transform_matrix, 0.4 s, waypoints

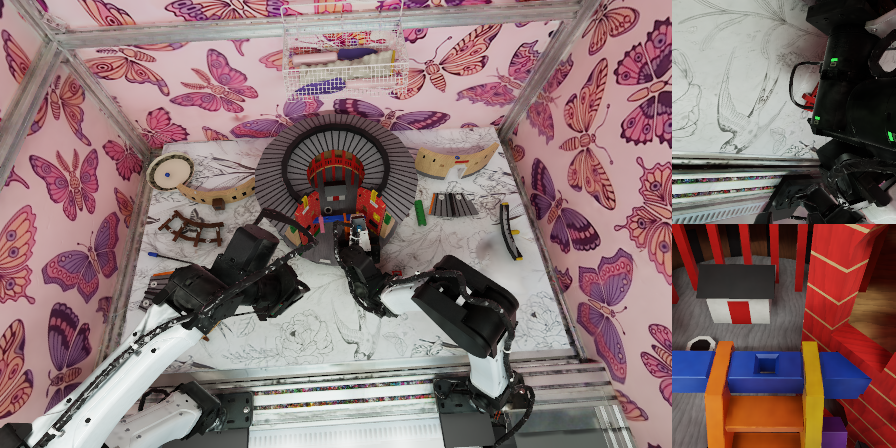R 396 -59 53, 92 2 -39, 3 -100 2, 58. L 204 73 215, 15 -54 -82, 48 -69 54, 15. Camera 25 7 869, 44 -2 -90, -6 -100 -1
right matrix: 0.385 0.032 0.922 0.396 0.029 -0.999 0.022 -0.059 0.922 0.018 -0.386 0.053; gripper: 0.058
left matrix: 0.862 0.484 0.154 0.204 0.482 -0.687 -0.544 0.073 -0.157 0.543 -0.825 0.215; gripper: 0.015

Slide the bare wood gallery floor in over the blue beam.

right matrix: 0.368 0.043 0.929 0.364 0.014 -0.999 0.041 -0.059 0.930 -0.002 -0.368 0.071
left matrix: 0.862 0.484 0.153 0.204 0.482 -0.688 -0.543 0.073 -0.158 0.541 -0.826 0.215; gripper: 0.014
